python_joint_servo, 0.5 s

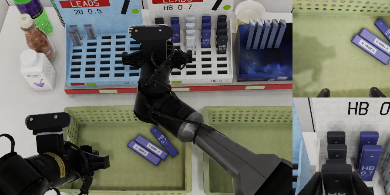R joints 52 137 -127 -62 51 75, 492 93 162, 89 5 -46, 6 -100 1, 19. L joints -39 54 -49 11 60 -45, 209 204 185, 45 -15 -88, 6 -98 20, 30. Camera -3 -3 879, 44 14 -89, 10 -99 -10
right.servo_j([0.908, 2.393, -2.210, -1.080, 0.898, 1.313])
right.gripper.move(0.019)
left.servo_j([-0.682, 0.946, -0.850, 0.201, 1.052, -0.788])
left.gripper.move(0.030)

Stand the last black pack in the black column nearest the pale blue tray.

right.servo_j([0.891, 2.444, -2.289, -1.048, 0.891, 1.266])
right.gripper.move(0.008)
